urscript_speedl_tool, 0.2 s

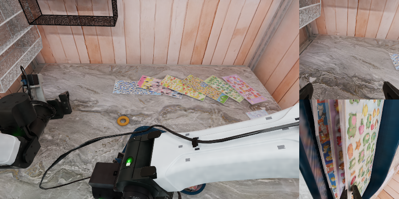R 63 453 196, 28 81 52, 27 -59 76, 7. L -309 408 422, -11 19 98, 99 -6 12, 91. Camera 534, 2 70 71, 100 -4 0

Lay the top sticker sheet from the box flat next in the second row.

speedl(in_tool([0.001, 0.081, -0.043, -0.24, 0.01, 0.02]), a=5) # right
rq_move(255) # right
speedl(in_tool([0.000, 0.000, 0.000, 0.00, 0.00, 0.00]), a=5) # left
rq_move(0) # left
